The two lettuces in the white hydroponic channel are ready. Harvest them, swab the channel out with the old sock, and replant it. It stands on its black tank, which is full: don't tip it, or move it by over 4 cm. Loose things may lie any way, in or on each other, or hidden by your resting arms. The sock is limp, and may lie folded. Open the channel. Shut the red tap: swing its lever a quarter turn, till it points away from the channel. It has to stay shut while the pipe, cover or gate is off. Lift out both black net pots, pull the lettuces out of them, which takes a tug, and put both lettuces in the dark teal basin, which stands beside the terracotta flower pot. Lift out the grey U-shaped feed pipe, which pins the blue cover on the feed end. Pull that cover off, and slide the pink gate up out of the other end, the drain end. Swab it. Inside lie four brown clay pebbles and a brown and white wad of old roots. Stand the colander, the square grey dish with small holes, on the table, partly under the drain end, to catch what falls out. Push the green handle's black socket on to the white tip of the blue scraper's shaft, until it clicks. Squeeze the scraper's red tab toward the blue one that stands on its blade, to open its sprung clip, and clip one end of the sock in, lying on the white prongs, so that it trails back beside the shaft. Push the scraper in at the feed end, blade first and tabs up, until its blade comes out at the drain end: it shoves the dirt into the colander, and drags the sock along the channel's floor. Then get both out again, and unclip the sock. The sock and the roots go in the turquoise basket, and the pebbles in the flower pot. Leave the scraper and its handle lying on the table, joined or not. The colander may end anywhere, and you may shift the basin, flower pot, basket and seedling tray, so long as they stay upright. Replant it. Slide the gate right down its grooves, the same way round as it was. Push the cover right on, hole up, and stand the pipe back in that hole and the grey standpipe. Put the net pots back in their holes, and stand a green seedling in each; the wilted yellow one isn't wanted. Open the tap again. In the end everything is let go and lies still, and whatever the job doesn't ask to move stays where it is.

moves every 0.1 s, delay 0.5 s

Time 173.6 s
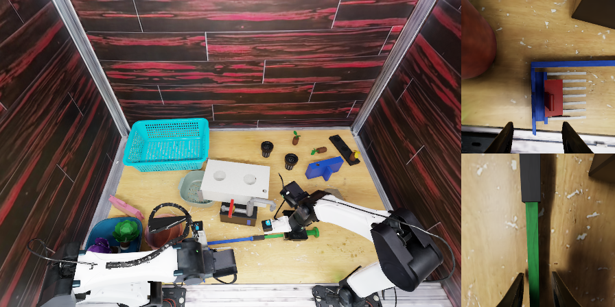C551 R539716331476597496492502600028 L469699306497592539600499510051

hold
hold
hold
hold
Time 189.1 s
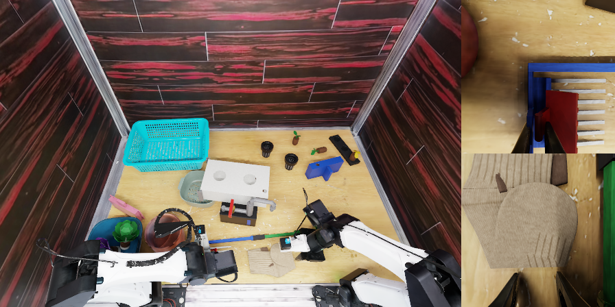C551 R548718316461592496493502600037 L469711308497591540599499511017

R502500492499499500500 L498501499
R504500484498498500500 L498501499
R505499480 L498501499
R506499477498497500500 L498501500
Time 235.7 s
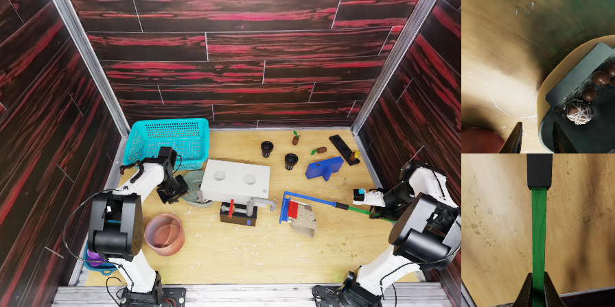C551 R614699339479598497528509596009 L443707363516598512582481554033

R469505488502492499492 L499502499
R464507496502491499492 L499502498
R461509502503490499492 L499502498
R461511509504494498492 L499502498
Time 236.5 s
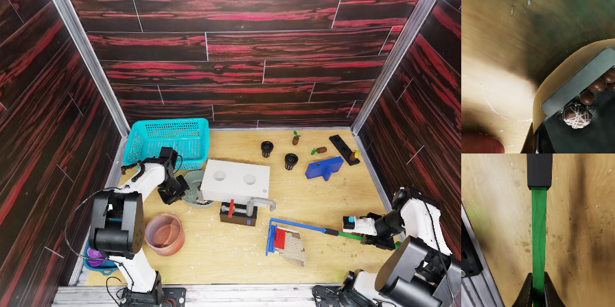C551 R598701319479598497521507598009 L444708363516598511582480553005

R458516524507501502492 L464501493498503501496
R462516522506501503492 L457501492498502502496
R465516520505501504492 L455501491498502503496
R472516517504502504492 L457500491499502503496
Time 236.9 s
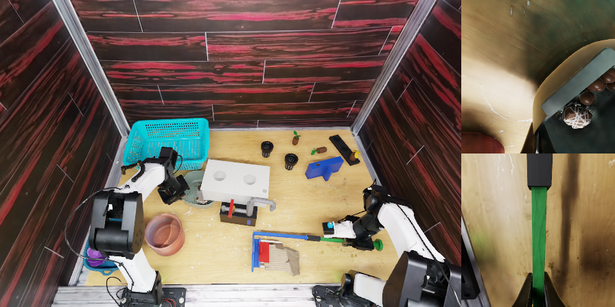C551 R585706320482598494509508599009 L444708364517598512583480552005

R476515516504501504492 L457500491498502503496
R482512512503501504492 L457500492498502503496
R486510509503501504492 L457500493498501503496
R490506508503501503492 L461500495498500503496
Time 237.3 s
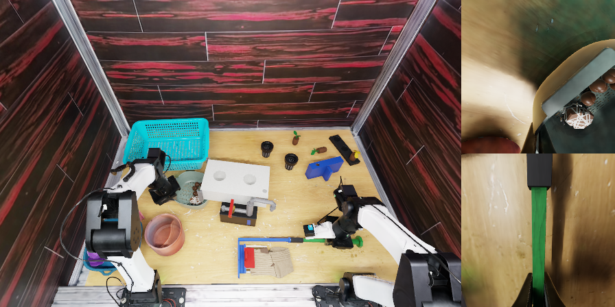C551 R573712323484598494503506600009 L435708363518598511583478551005

R492503508503501502492 L464500497499499503496
R493501508503501502520 L474500498499499503496
R494501508503501502520 L482500499499500503496
R494501508503501502516 L488500500499500503496
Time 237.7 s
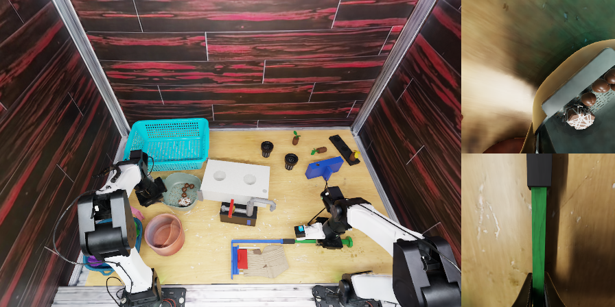C551 R567717324482598493501507600009 L422709361519598511583478552005

R494501507503501502500 L489500500499500503496
R495501506503500502500 L489500500499499503496
R495501506503500502500 L489500500499499503496
R495501506503499502500 L490500500499499503524
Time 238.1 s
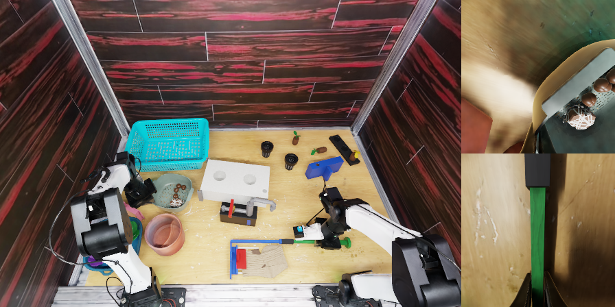C551 R567718324482598494502507600027 L415709360519598511582478552005

R495501506503499502500 L493500500499499503524
R495501506503499502500 L496499501500499502518
R495501506503499502500 L502494504
R495501506503499502500 L504493505503500498500
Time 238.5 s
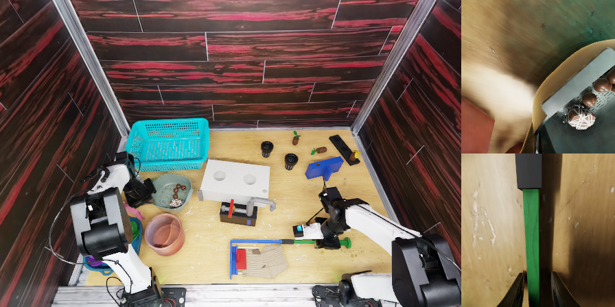C551 R567718324482598494503507600027 L415709360518598511583479552005

R495501506503499502500 L505493505503500498500
R495501506503499502500 L504493505503500498500
R495501506503499502500 L503493504503500499500
R495501506503499502500 L503493504503500499500
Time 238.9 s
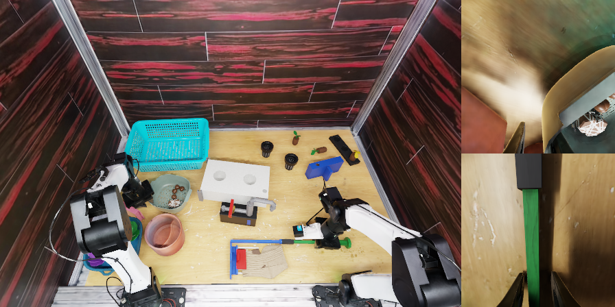C551 R567718324482598494503507600027 L411710359514599507583484553027

R495501506503499502500 L503494503
R498489501500499502500 L503496502
R501478495498498501500 L502498501
R502468501500499501500 L501489495498500499500
R504461509504499502500 L499479490496500498500
R503470508504499502500 L496469493498500499500
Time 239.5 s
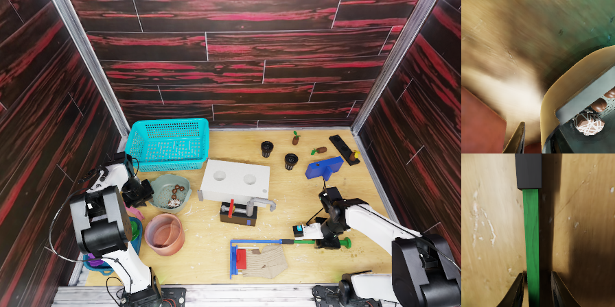C551 R567718324482598494503507600027 L412709359514599509583483553027

R503482503 L494465496501500500500
R501492497 L495478495
R500494498 L497491493
R500494501 L499501492496501499500
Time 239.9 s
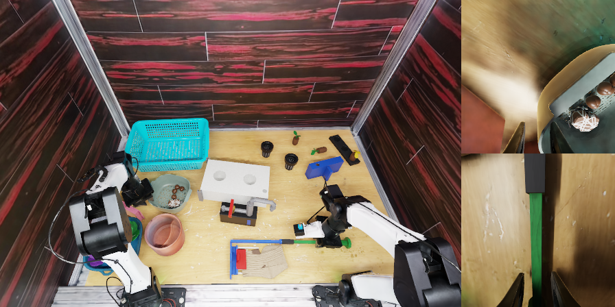C551 R567712325482598494503506600027 L412706360515598509583482553027

R500494501 L499504493496501499500
R500494502 L498504495
R500495503 L498504497
R500496503 L498504498
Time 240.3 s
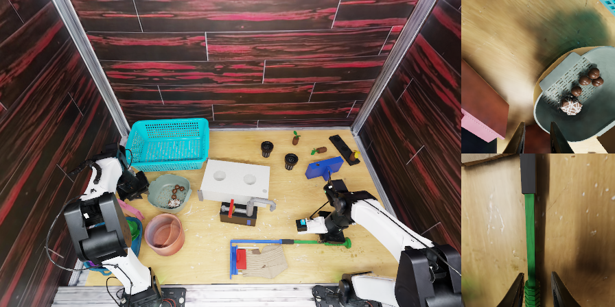C551 R567709325481598495502506600027 L411697361514598513583481553027

L499504499
L499504499
L499504499
L500503500
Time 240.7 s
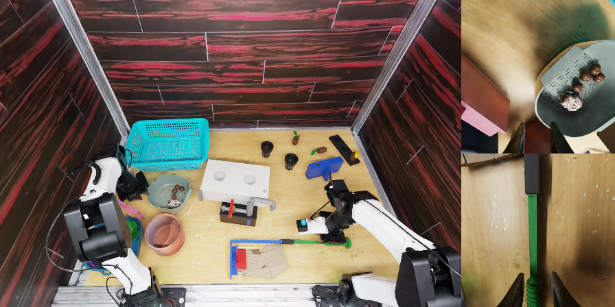C551 R567708325480598495502505600027 L411697359515598511583481553027

L500501500
hold
hold
hold
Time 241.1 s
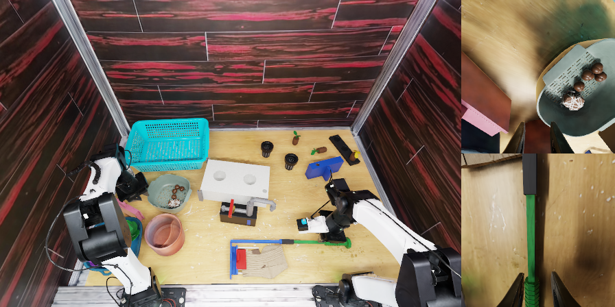C551 R567707326480598496501505600027 L410697359515598510583482552027

R495495493499511494500 L486483501504486514500
R491490486498522488500 L472466501508473527500
R479485483501529484500 L460455496514462535511
R474483483504535483500 L455449492520457537511
R465486487509539486525 L457476478516460530506
R459488492513543489525 L462504467509464523500
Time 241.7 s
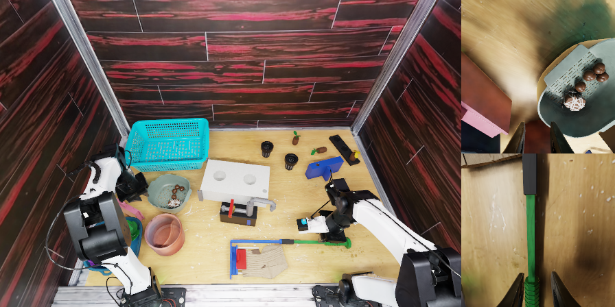C551 R567707326480598496503505600027 L410698359515598510582482554027

R449492496516547494514 L474514475504475515500
R441494499519551499500 L483508489504485510500
R434498500521556505500 L487496501506491508500
R428499501524559510500 L490494502506494506500
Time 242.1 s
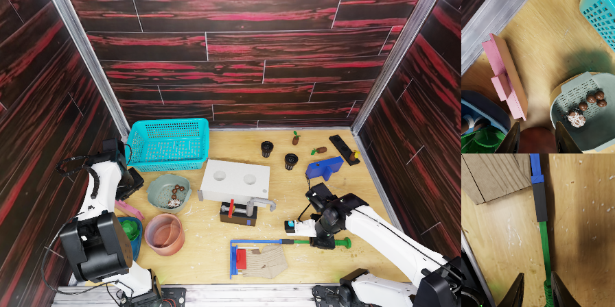C551 R555702319492600501521501598038 L400684356479595522563496578038

R426499501525561515500 L493496499504496505500
R424499500526562519500 L494496499504497504500
R428498498525561522500 L495497499503497504500
R433497497525560524500 L496498499502498502500
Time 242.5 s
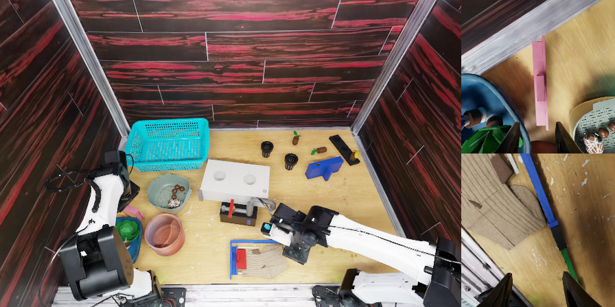C551 R536699312501599513551488585052 L396689350467593517549501587038

R442497496521550523500 L498500500
R451498495518541520500
R473499501514527512500
R489499506511517506500
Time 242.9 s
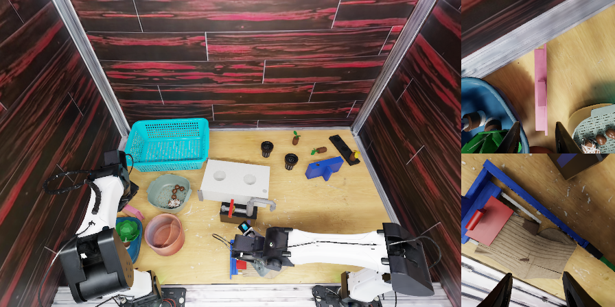C551 R513700307502595530587483547052 L395688350464591519546500589038

R501500509509510502500
R503501509508506500500
R501501509508504500500
R501501508508502499500
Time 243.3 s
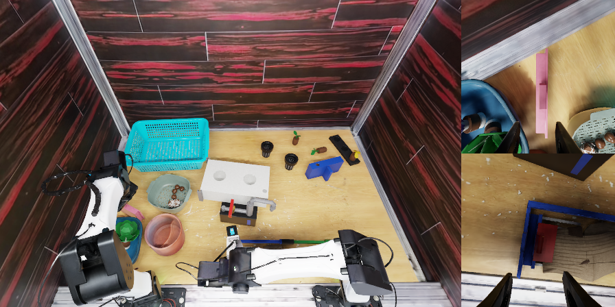C551 R495700303498591541599497511052 L394688350462591519545500589038

R501501507507501499500
R501502505505500499500
R500501503504500499500
R500502501
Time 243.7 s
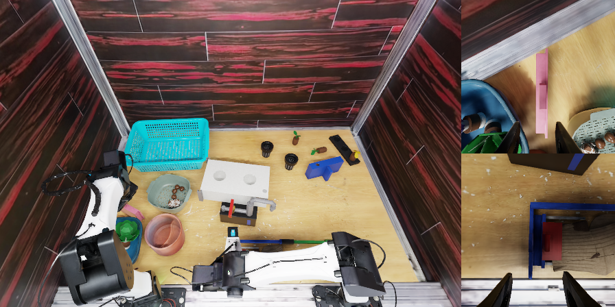C551 R494699303499590543600501500052 L394688350462591519545500589038

R500502500
hold
hold
hold
